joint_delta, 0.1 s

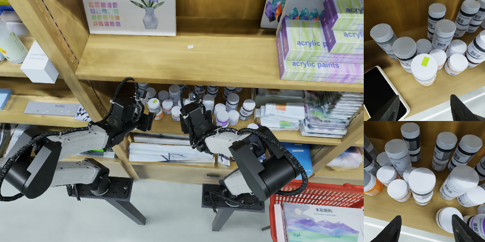R joints 38 75 21 12 21 16, 285 -80 112, 77 15 -62, 21 -98 2, 67. L joints -27 67 17 12 -6 -4, 284 106 118, 74 -26 -62, -33 -94 -1, 67. Camera -214 -112 946, 49 8 -87, 9 -100 -4

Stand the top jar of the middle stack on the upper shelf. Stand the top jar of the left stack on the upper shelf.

R497501515517496491499 L505503501519508505499
